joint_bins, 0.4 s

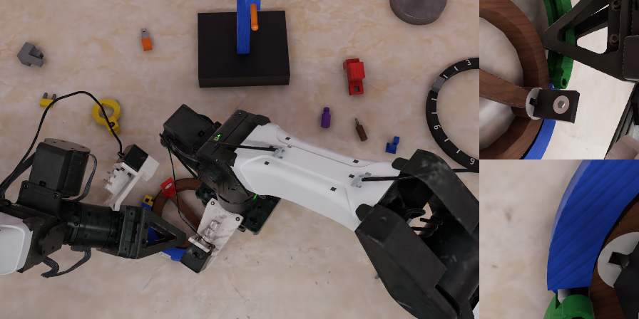R joints 52 123 88 -56 2 -96, 250 -3 23, 1 -4 -100, 55 83 -2, 17. L joints -19 87 26 -1 55 -16, 203 95 59, 0 -86 -51, -28 -49 82, 30. Camera -6 -1 845, 39 0 -92, 0 -100 0

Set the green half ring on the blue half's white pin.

128 128 129 127 128 129 5 128 128 128 128 128 128 82
